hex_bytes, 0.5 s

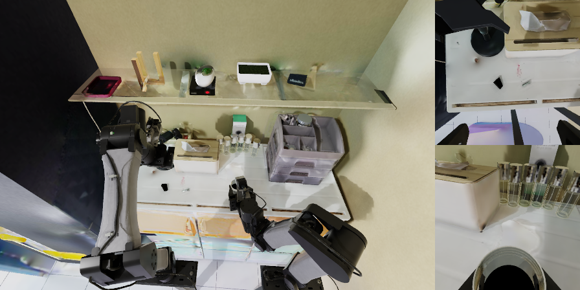R 84 714 393, -20 23 95, 97 -5 22, 50. L -197 520 384, 5 90 44, 100 -2 -7, 92. Camera 774, 0 75 66, 100 -1 0

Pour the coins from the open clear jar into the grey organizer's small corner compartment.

8027FF8077FE7F67F9938800800800800800800000
